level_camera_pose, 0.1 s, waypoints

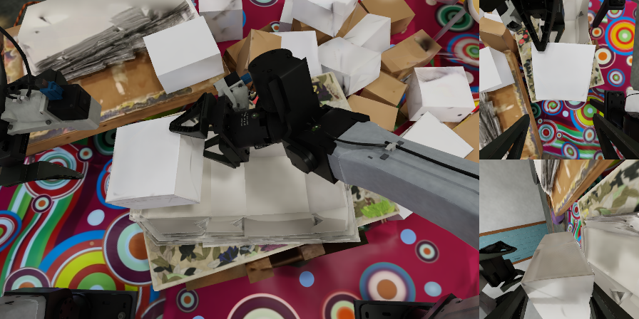R -90 444 199, -92 38 2, 38 92 -14, 76. L -230 371 161, 46 88 4, 3 3 -100, 92. Camera 615, -1 94 34, 100 2 0
R478611300408538502538592486076 L442593290546588504503503400092

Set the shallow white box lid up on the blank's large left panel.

R477617300408538502538592488072 L443593290547588504502503400092
